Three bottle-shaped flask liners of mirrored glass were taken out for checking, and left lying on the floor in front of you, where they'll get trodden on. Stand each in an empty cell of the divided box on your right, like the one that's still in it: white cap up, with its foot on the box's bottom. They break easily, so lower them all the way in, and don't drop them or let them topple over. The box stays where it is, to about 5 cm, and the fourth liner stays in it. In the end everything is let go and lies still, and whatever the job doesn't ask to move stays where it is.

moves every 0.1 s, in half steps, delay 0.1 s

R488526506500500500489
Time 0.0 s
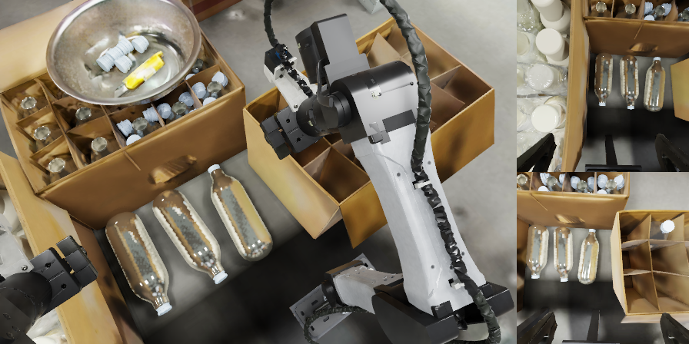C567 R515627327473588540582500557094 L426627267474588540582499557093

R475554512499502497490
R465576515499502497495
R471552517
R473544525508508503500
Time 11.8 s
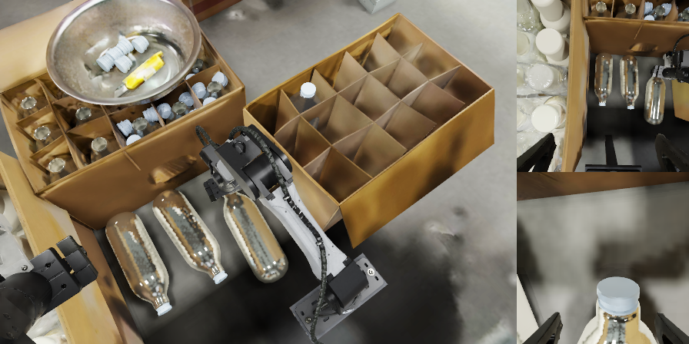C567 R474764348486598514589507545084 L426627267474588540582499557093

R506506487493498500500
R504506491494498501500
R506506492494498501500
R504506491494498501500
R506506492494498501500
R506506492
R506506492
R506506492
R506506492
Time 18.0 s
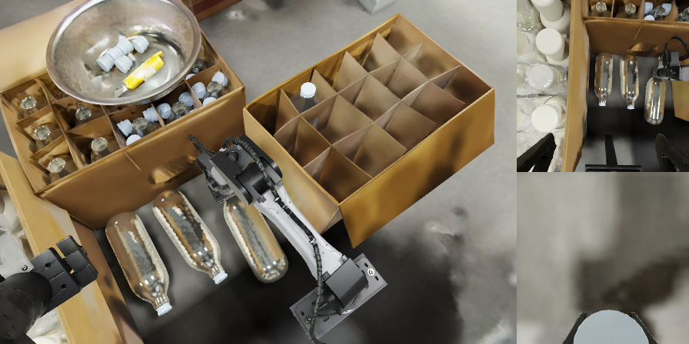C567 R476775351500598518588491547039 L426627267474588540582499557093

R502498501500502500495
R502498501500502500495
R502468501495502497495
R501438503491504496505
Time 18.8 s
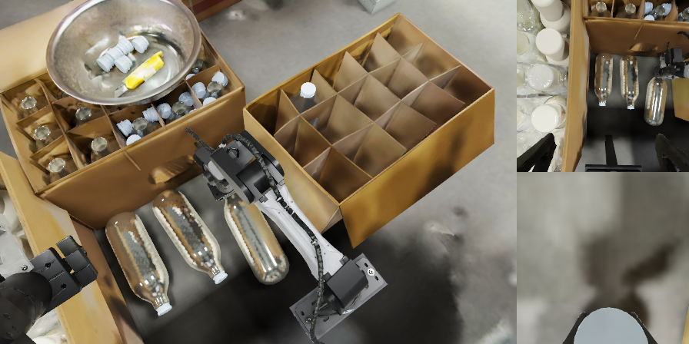C567 R477767349505599512588490547039 L426627267474588540582499557093

R489350505487508498500
R496348492481506499500
R503330478474504499500
R501356484480504501500
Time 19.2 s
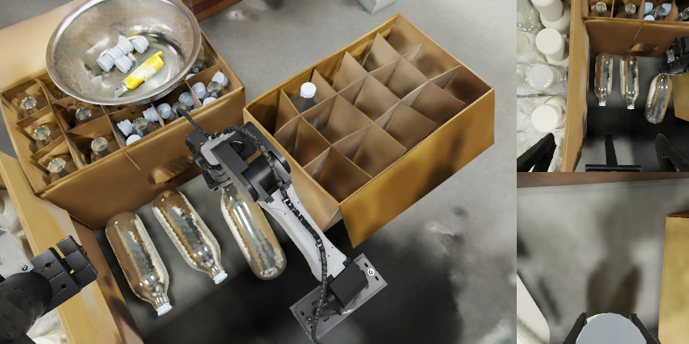C567 R476750349508599505588490546039 L426627267474588540582499557093

R500348478481500504500
R506344467477498506500
R518334442472494505500
R515362454479494505500
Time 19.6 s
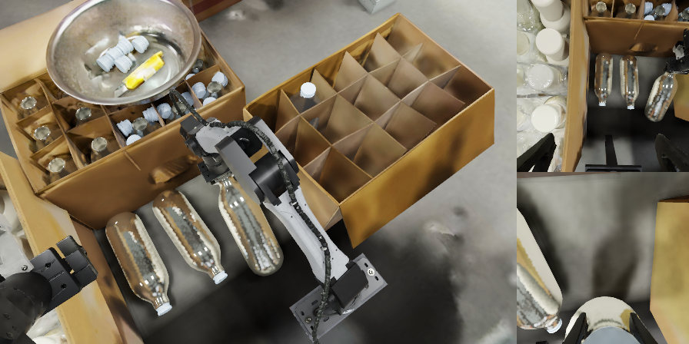C567 R476734346509600497588493547039 L426627267474588540582499557093

R519364448481492506500
R524384441495488514500
R532390425506484519500
R529396423519480525500
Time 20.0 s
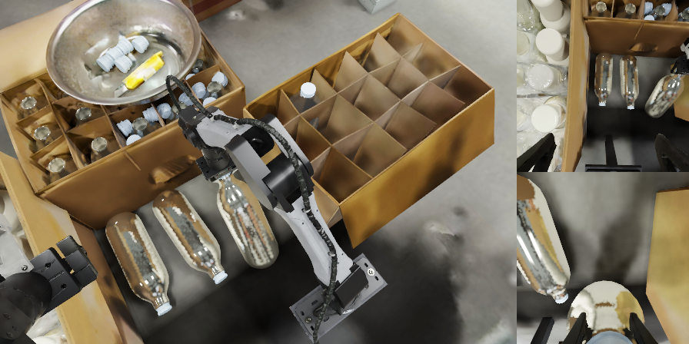C567 R478719340505600495586498551039 L426627267474588540582499557093

R517406437529478532500
R502412448537476535500
R498408454540478540500
R495400458545480541500
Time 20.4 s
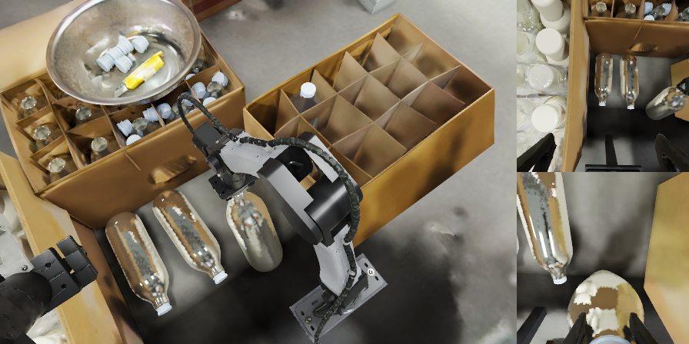C567 R486709325495600505580501560039 L426627267474588540582499557093

R495394458548482543500
R494392457548482543500
R497394452549482541500
R489378473539480535500
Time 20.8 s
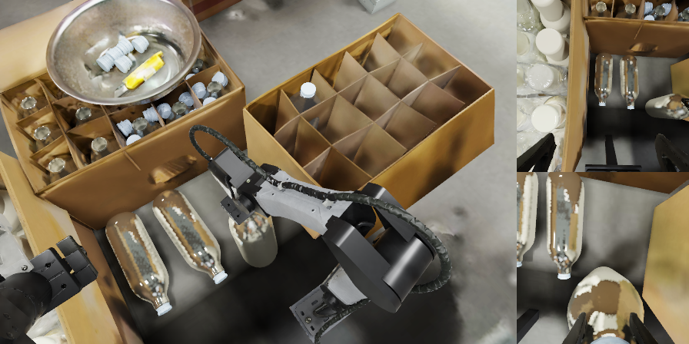C567 R490698313479595522573501568039 L426627267474588540582499557093

R483358493529478528500
R474380516521484522500
R471410521516490519500
R474438521514494519500
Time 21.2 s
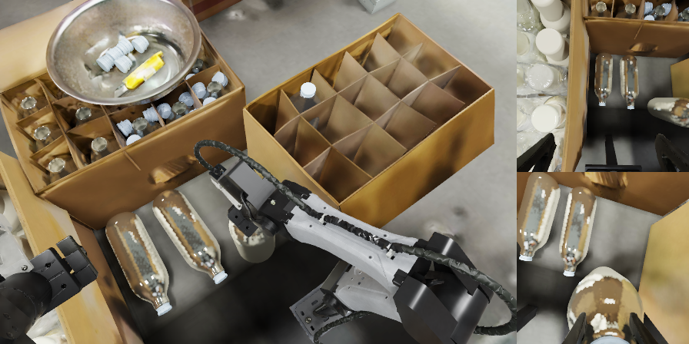C567 R491687308470591528567499574039 L426627267474588540582499557093

R479450517510496517500
R476450517512498518500
R472448522512500521500
R470446526514500522500
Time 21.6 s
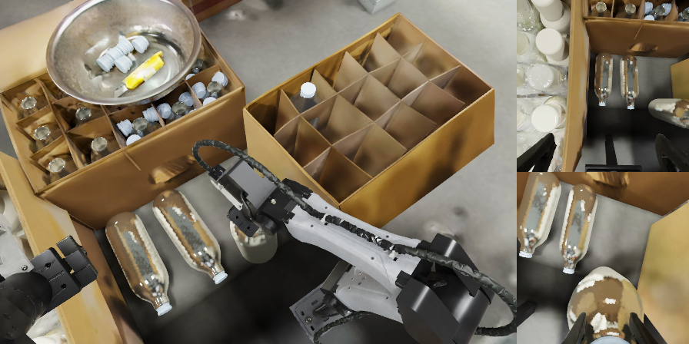C567 R492686308471592527565498576039 L426627267474588540582499557093

R468446524514500522500
R470446526514500522500
R470446526514500522500
R468446524514500522500
R468446524514500522500
R470446526514500522500
R470446526514500522500
R470446526514500522500
R468446524514500522500
R468446524514500522500
R470448526514500522500
R470450526512500521500
R471450524512500521500
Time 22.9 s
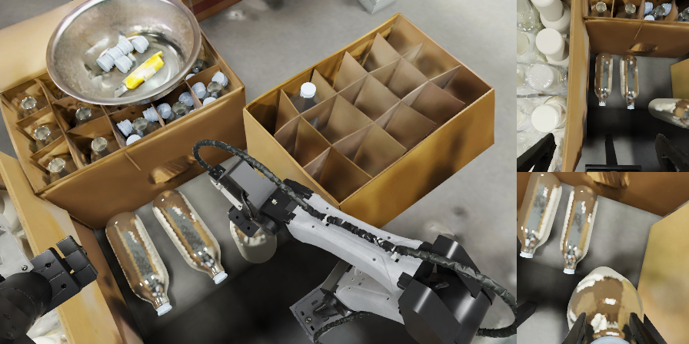C567 R492685308470591528565498576039 L426627267474588540582499557093

R470450526514500519500
R470450526514500519500
R470450526514500519500
R470450526514500519500
R470450526514500519500
R470450526514500519500
R472454522512500518500
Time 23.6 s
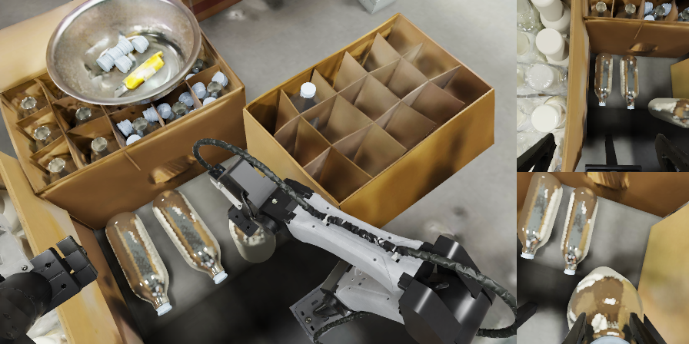C567 R491684308469591528565499576039 L426627267474588540582499557093

R479466517510500514500
R488484511506500509500
R495496504
hold
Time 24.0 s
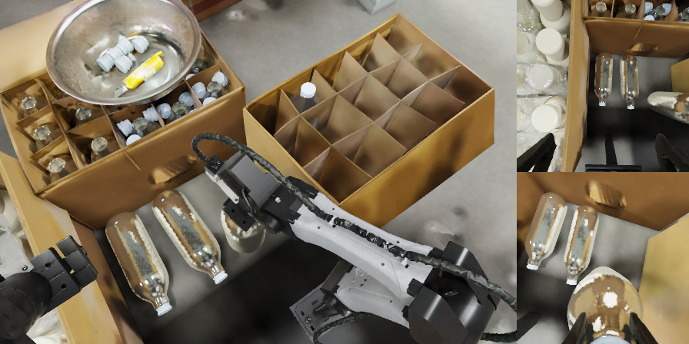C567 R488679310463587532565499576039 L426627267474588540582499557093

hold
R514454500505504506490
R530410499508506510490
R544368496511510512490
R547350496513510514490
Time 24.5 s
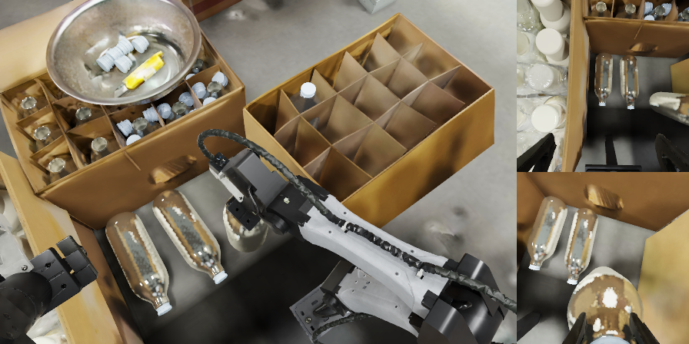C567 R491672310462586535567500574039 L426627267474588540582499557093

R547356489512510511490
R550372484508510506490
R554384479505512503490
R557386481505512503490
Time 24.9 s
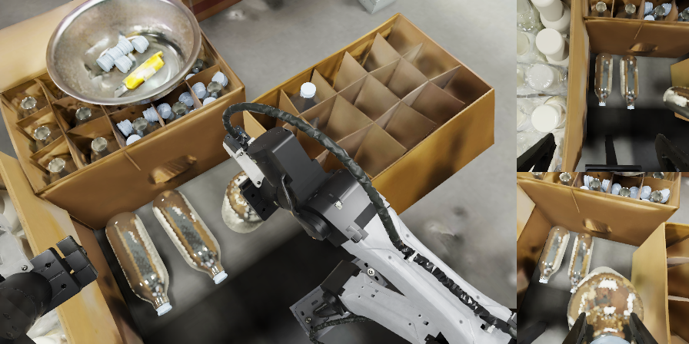C567 R497645310456577545571500570039 L426627267474588540582499557093

R557380484507514505490
R555372487510516507490
R554374506512522508490
R556380529510530507490
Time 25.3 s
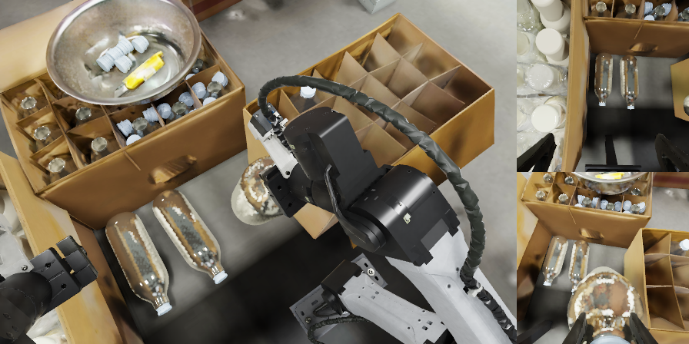C567 R507624306456573552576500565039 L426627267474588540582499557093

R549418559503536502490
R541448575499536497490
R532472583498534496490
R529488591495530497490
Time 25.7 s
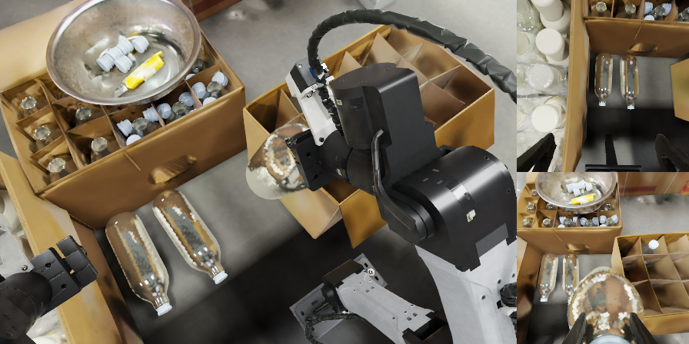C567 R516609312464570562586500550039 L426627267474588540582499557093

R530490597498530499490
R531488599501528498490
R515488581504518501490
R516490582503516499490
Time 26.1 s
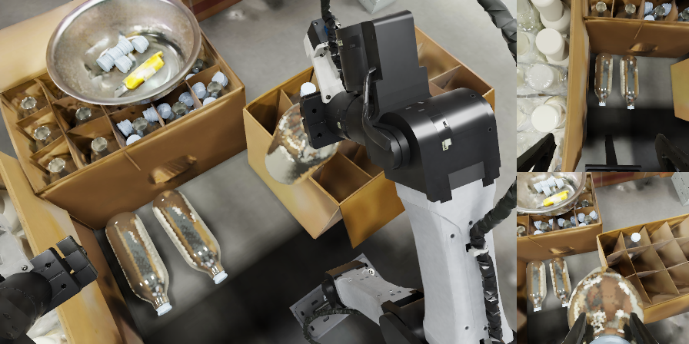C567 R523609325479576562594500533039 L426627267474588540582499557093

R523492586503518499490
R528492597503520499490
R522496588504516501490
R515504576503512499490
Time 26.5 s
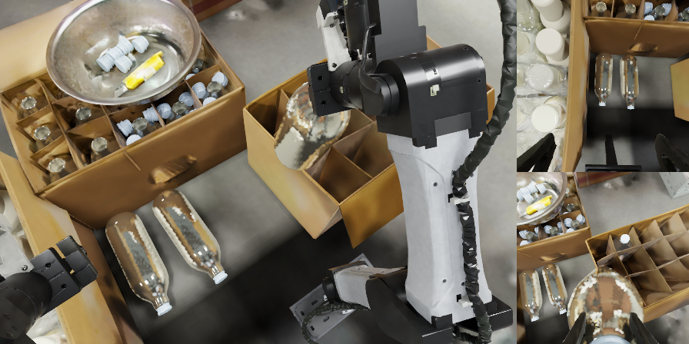C567 R527609336485578561597500524039 L426627267474588540582499557093

R512506567503510499490
R510504563503508499490
R508504559503508499490
R508504552503506499490
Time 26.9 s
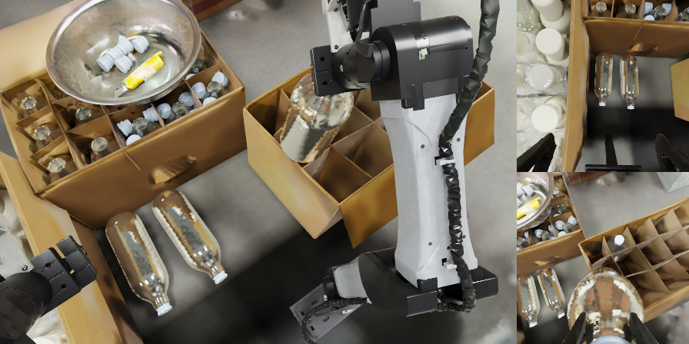C567 R529610343489580559598500519039 L426627267474588540582499557093

R505504545504504501490
R506504541504504501490
R504502539506504499490
R502502543506504499490
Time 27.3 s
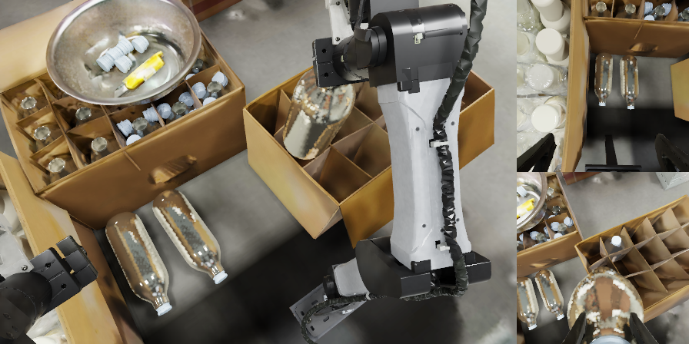C567 R531612346490581558599500517039 L426627267474588540582499557093

R504504544504504501490
R503502538504504501490
R503498534506504499490
R499496529507502500490
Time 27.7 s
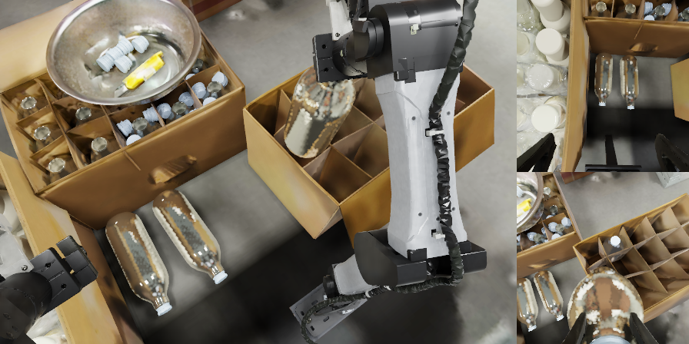C567 R531613349491581557599500516039 L426627267474588540582499557093

R499496526507502500490
R498498523
R498498523
R498498523
R498498523
R498498523
R498498523
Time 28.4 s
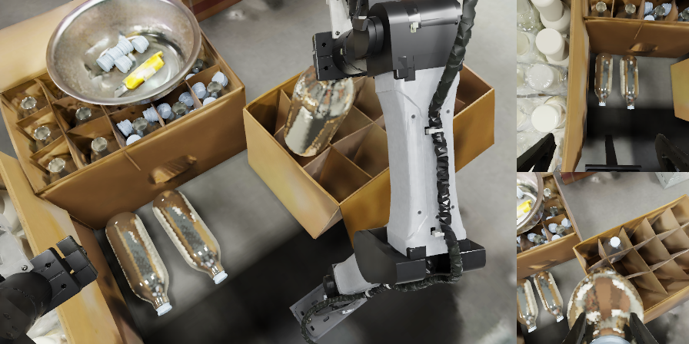C567 R531612349491581558599500516039 L426627267474588540582499557093

R498500520
R499502516
R500502510
R500504507
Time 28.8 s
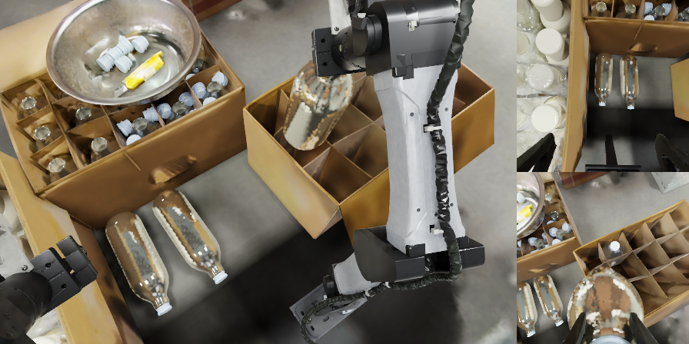C567 R531612351491580560599500516039 L426627267474588540582499557093

R501504506
R501504506
R501504506
R501506506
R501504506
R501504506
R501506506
R501504506
R499504504
R501504506
R501504506
R499504504
R500520510494500498490
R503536514488500496490
R500550524483500496490
R499558529483502496490
R499558533483502496490
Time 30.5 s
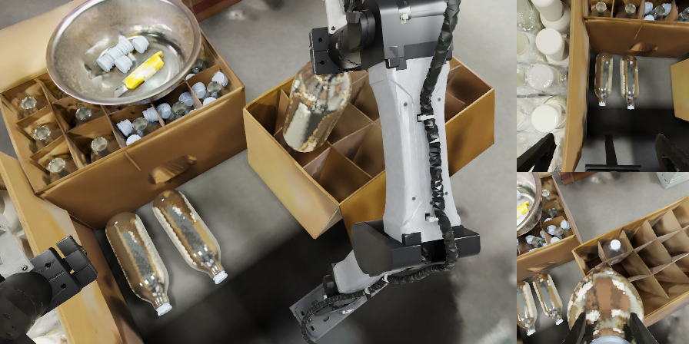C567 R531614353491581557599500516039 L426627267474588540582499557093

R499556533483502496490
R498552535483500496490
R498550535485500497490
R498552523487500498490
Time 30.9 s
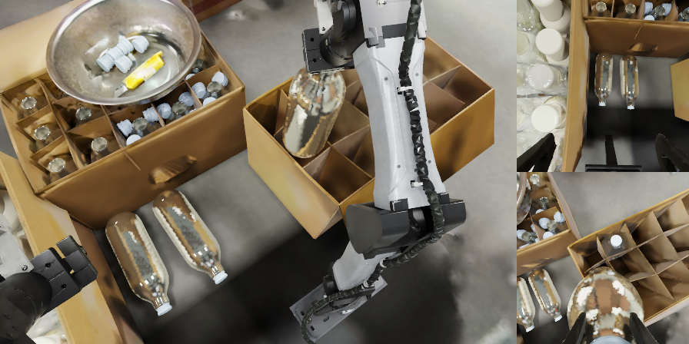C567 R530625360493587549599499515039 L426627267474588540582499557093

R499556512491500499490
R501570498494500498490
R504588488494500498490
R506582477
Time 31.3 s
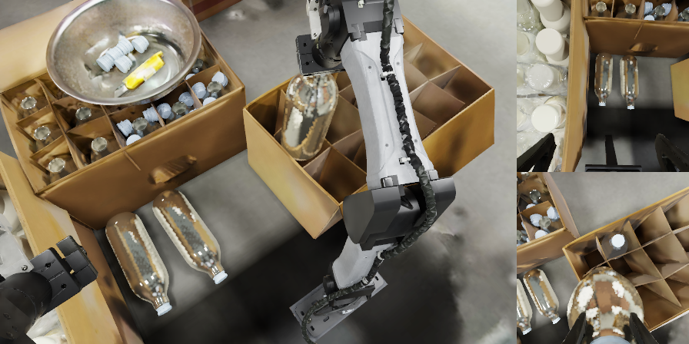C567 R529637365494589545599499515039 L426627267474588540582499557093

R505540479
R503532485507500500490
R503542485
R503564482
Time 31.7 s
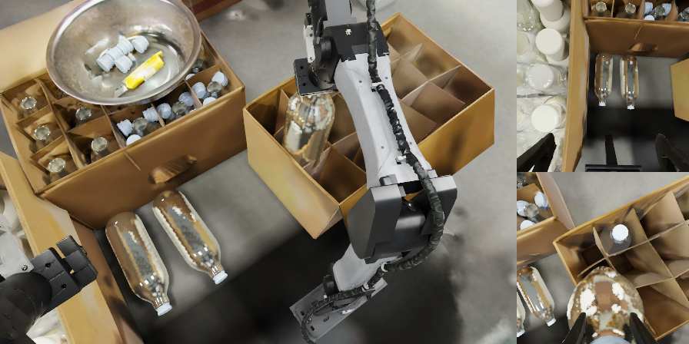C567 R530648364495590543599498515039 L426627267474588540582499557093

R502550480
R503552482
R500552486
R500566486
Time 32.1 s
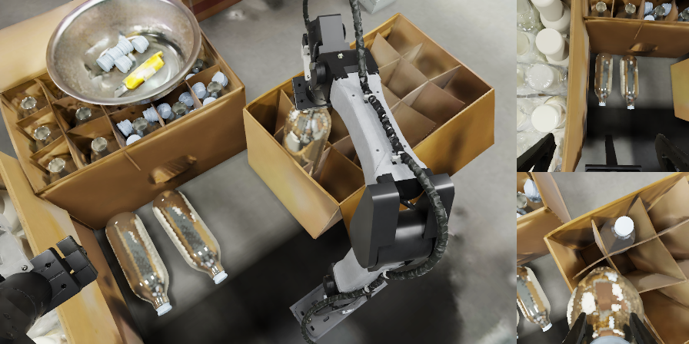C567 R530661364495590544599499515039 L426627267474588540582499557093

R503550482
R501550484
R501552488
R502570487
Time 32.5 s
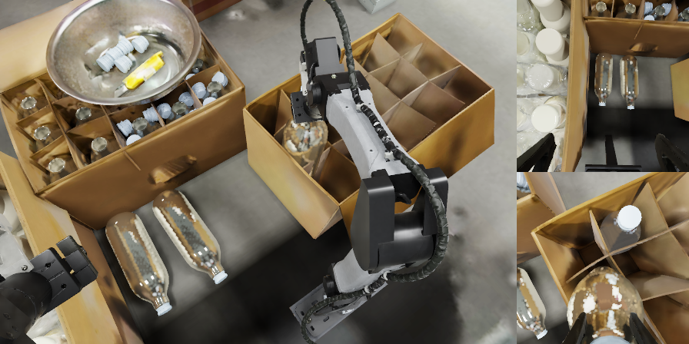C567 R530672363494589545599499515039 L426627267474588540582499557093

R501556484
R503562485
R502570490
R501584491
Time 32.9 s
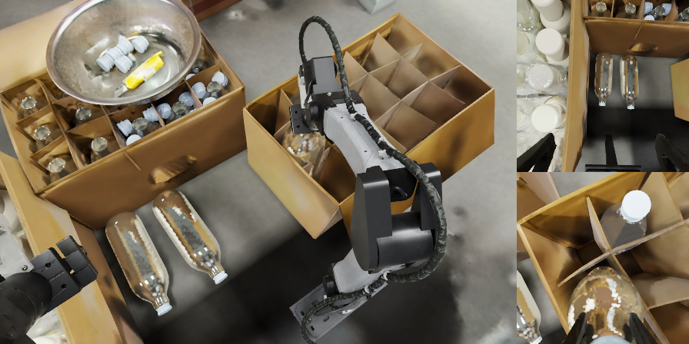C567 R530681362494588546599499515039 L426627267474588540582499557093

R501576488
R502570487493500500490
R502558487
R502552490
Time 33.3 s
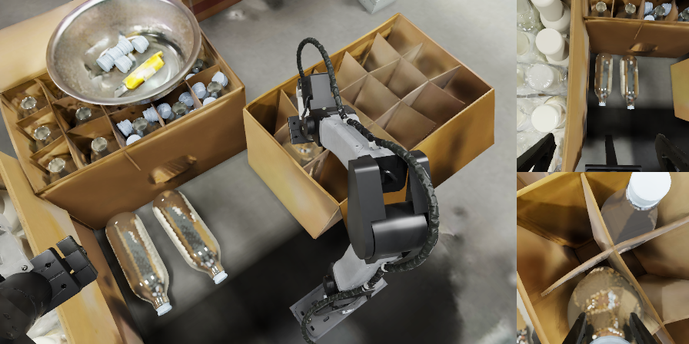C567 R530691362494588546599499515039 L426627267474588540582499557093

R502548487
R503544485
R503540482493500500490
R504538481493500500490
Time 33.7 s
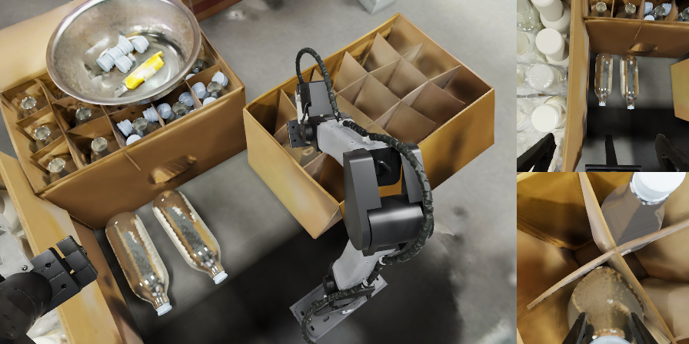C567 R530696363494588548599499515039 L426627267474588540582499557093

R505538479493500500490
R505538479491500499490
R503540478491500499490
R504536476491500499490
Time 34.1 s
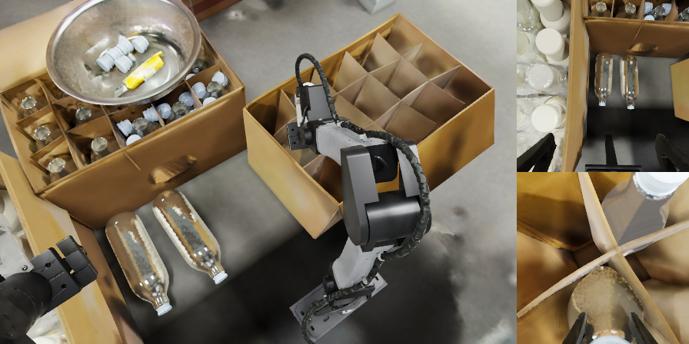C567 R530699363494587549599499515039 L426627267474588540582499557093

R504530476491500499490
R504524476490500498490
R503520478490500498490
R503520478490500498490
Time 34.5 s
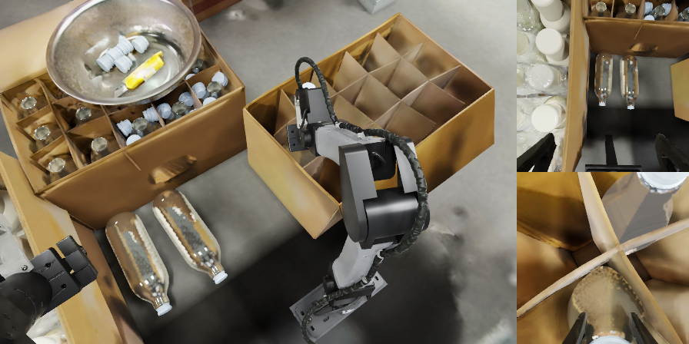C567 R530701363494587549599499515039 L426627267474588540582499557093

R503520478490500500490
R503520478490500500490
R503520478490500500490
R504520476490500498490
R504520476490500498490
R504520476490500498490
R504520476490500498490
R504520476488500499490
R504520476488500499490
R504518476490500498490
R504518476490500498490
R504518476491500499490
R504518476491500499490
R503518478491500499490
R503516478491500499490
R503516478491500499490
R505516479491500499490
R505516479491500499490
R505516479491500499490
R505516479491500499490
R505516479491500499490
R505516479491500499490
R505516479491500499490
R503516478491500499490
R502516480491500499490
R502516480491500499490
R504516481491500499490
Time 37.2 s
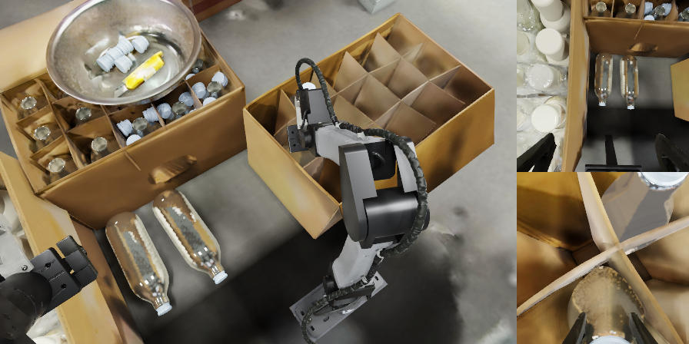C567 R530701363494587549599499515039 L426627267474588540582499557093

R504516481491500499536
R504516481491500499536
R502514480490500498522
R497518473487498498500
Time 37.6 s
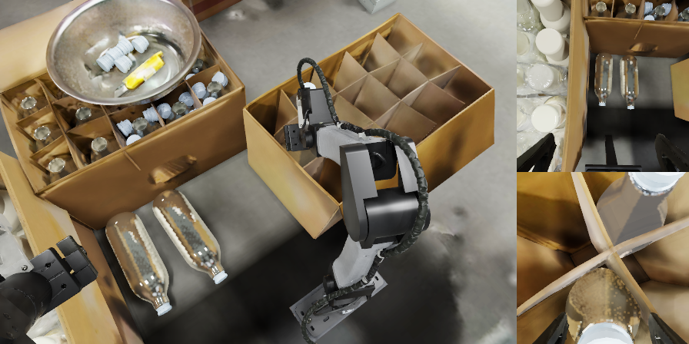C567 R531701364494586550599498514073 L426627267474588540582499557093

R495518475488498499500
R497516476488498499500
R497480476488498499500
R497442476488498499500
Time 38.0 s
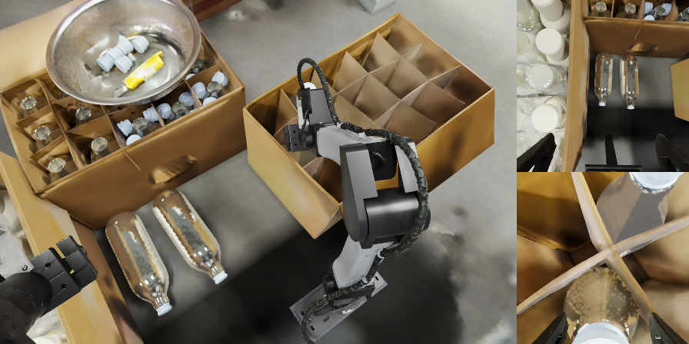C567 R531701363494587550599498514074 L426627267474588540582499557093

R496406478488498499500
R494382488493498500500
R494382484491498499500
R498398472486498500500
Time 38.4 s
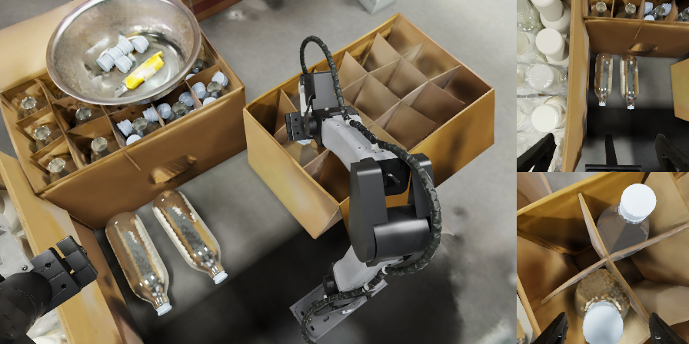C567 R531685365494585552599498514074 L426627267474588540582499557093

R498444464481498499500
R499482463480498498500
R498508464482498497500
R496512471484498499500
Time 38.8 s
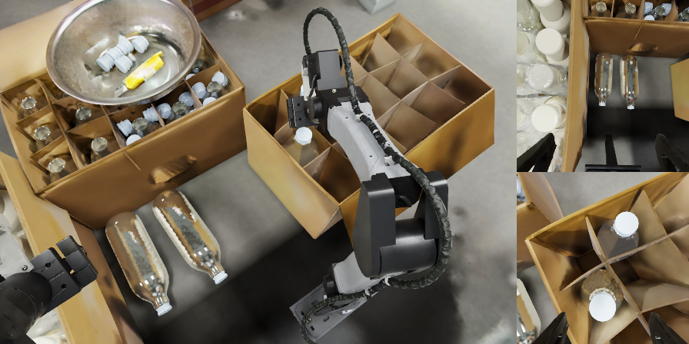C567 R531674364494586551599498514074 L426627267474588540582499557093

R495508479488498499500
R495506482491498499500
R496504485491498499500
R496504485493498500500
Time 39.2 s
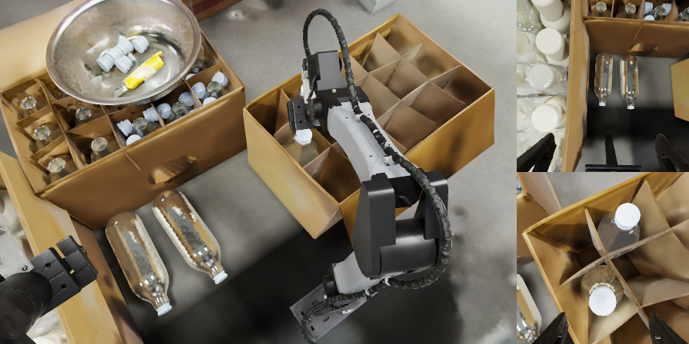C567 R531675363495587549599498514074 L426627267474588540582499557093

R496504485493498500500
R496504485493498500500
R495504487493498500500
R495504487493498500500
R496502488493498500500
R496502488493498500500
R495500489
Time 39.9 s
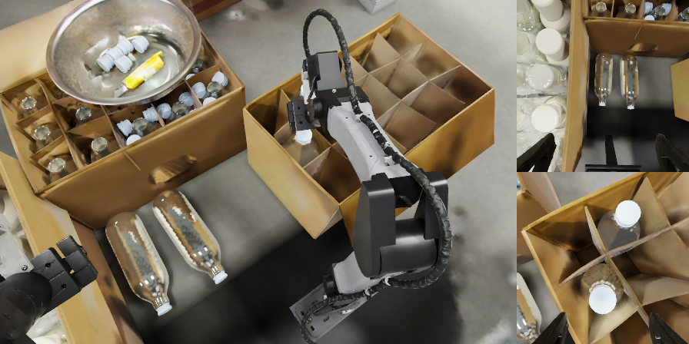C567 R531675362495588548599498514074 L426627267474588540582499557093

R496500492
R496500492
R495498494
R495498494
R495498494
R496498495
R495498494
R495498494
R495498494
R496498495
R496498495
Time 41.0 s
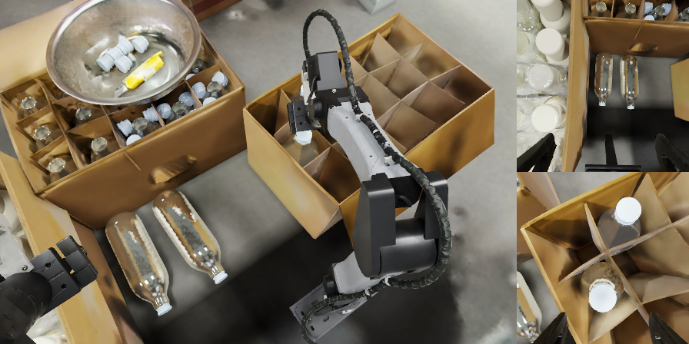C567 R531676361495588547599498514074 L426627267474588540582499557093

R495498497
R494496498
R496496499
R496496499
R496496499
R496496499
R497496501
R496496499
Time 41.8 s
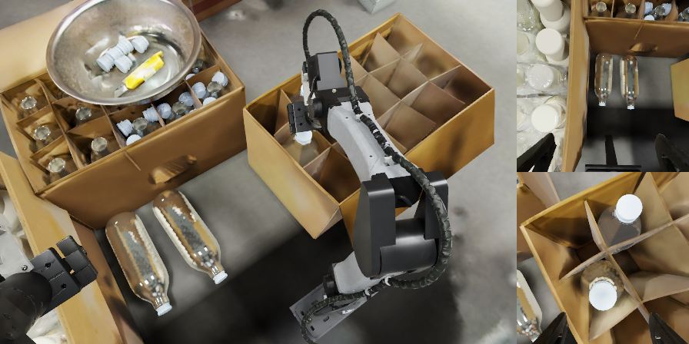C567 R531676361495589546599498514074 L426627267474588540582499557093

hold
hold
hold
hold
hold
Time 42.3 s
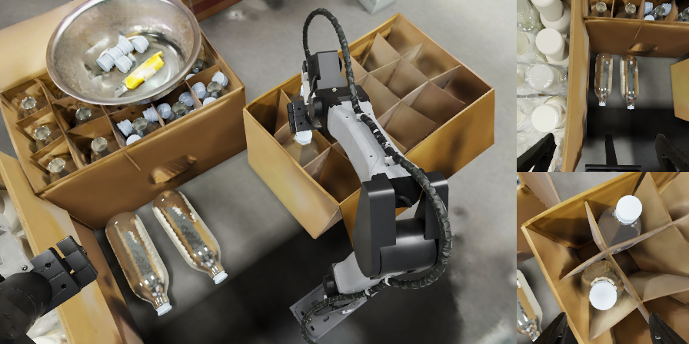C567 R531675361495589546599499514074 L426627267474588540582499557093

hold
hold
hold
hold
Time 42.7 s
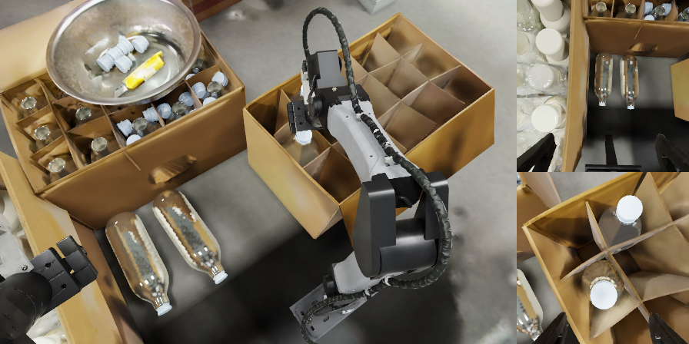C567 R531675361494589545599499515074 L426627267474588540582499557093

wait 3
R475502483500488500500
R452502464500476500500
R443502456500472500500
R438500445502470501500
R439498443503470499500
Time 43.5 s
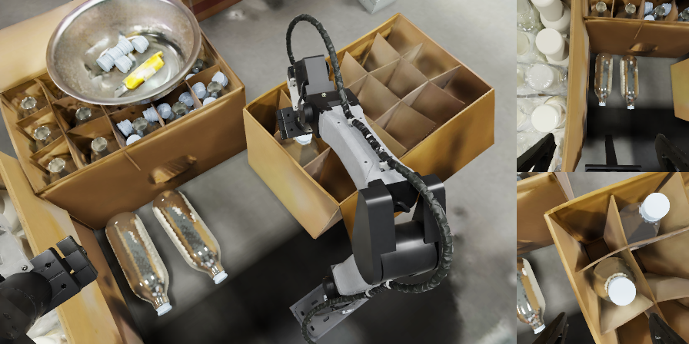C567 R523676357489589544597499526074 L426627267474588540582499557093

R436500441503468499500
R432502440503470502500
R435506440503474502500
R435506440503476502500
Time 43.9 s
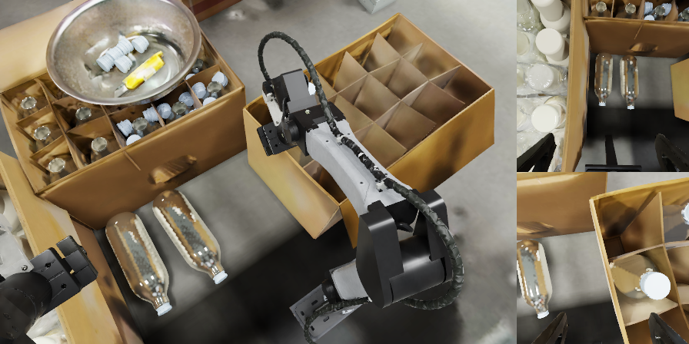C567 R512675348482589542591499542074 L426627267474588540582499557093

R457504460503484502500
R459506464505488503500
R457512460505490503500
R444518447505488503500
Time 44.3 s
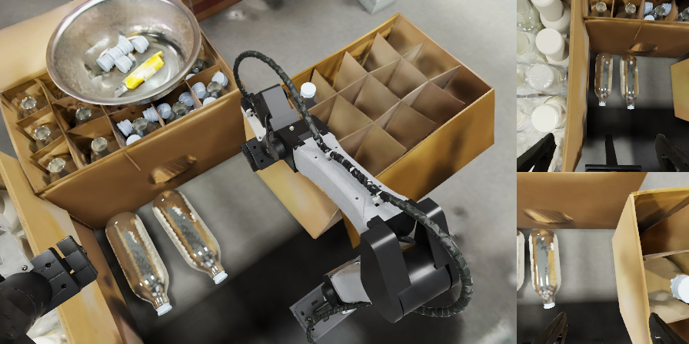C567 R503676341477589540585499552074 L426627267474588540582499557093

R460512463506494502500
R467514467508500503500
R467520467509502504500
R458528456509502504500
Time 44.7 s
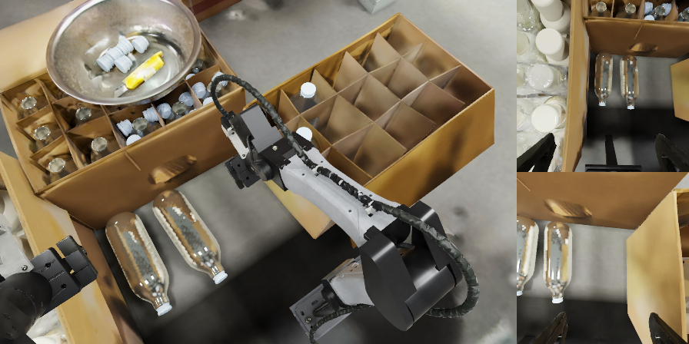C567 R493680332472589537580499561074 L426627267474588540582499557093

R467520467507502505500
R472522473508506506500
R471528472510510507500
R465542459511508505500
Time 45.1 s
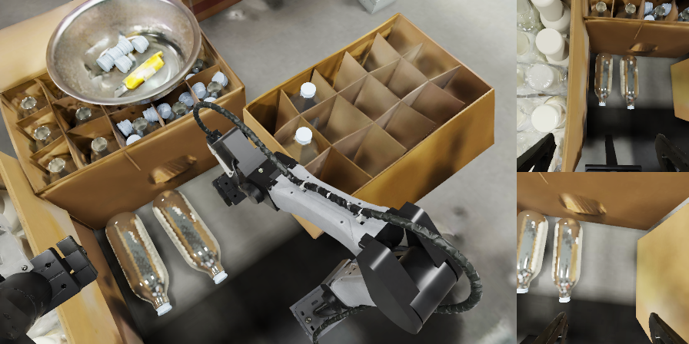C567 R486684325470588537577500564074 L426627267474588540582499557093

R473530472508508506500
R478534480510512507500
R476544481512514508500
R475564466511514505500
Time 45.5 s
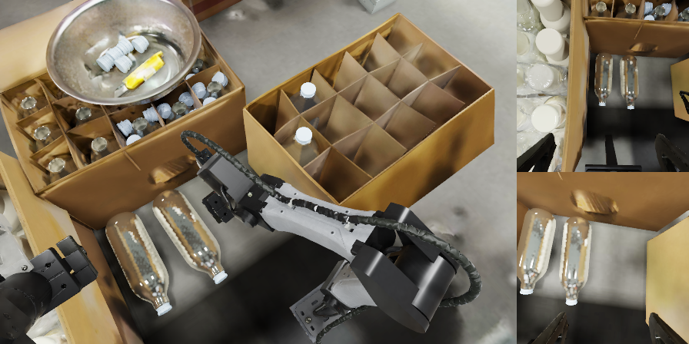C567 R480689317467586539576500565074 L426627267474588540582499557093

R483550476508512503500
R486546485510514507500
R482546487512516511500
R482564473512514508500
